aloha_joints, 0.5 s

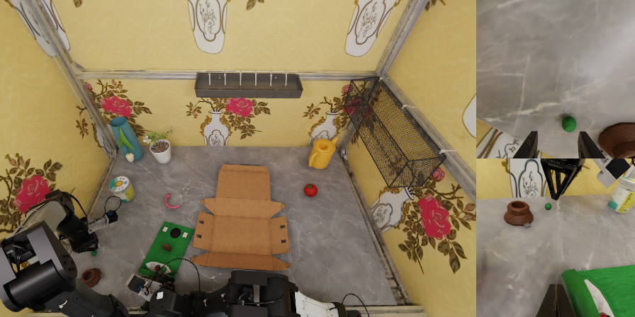R joints 85 134 73 43 25 -2, 123 274 45, 50 82 -30, 87 -47 17, 0. L joints 35 98 64 -55 0 86, 240 479 49, 0 1 -100, -77 -64 0, 34. Camera -68 -16 845, 66 -2 -75, -2 -100 1
[0.616, 1.712, 1.118, -0.966, -0.005, 1.499, 0.39, 1.478, 2.346, 1.271, 0.744, 0.441, -0.029, 0.00]

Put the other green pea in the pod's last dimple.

[0.661, 1.692, 1.022, -0.876, -0.009, 1.541, 0.38, 1.478, 2.346, 1.271, 0.744, 0.441, -0.029, 0.00]
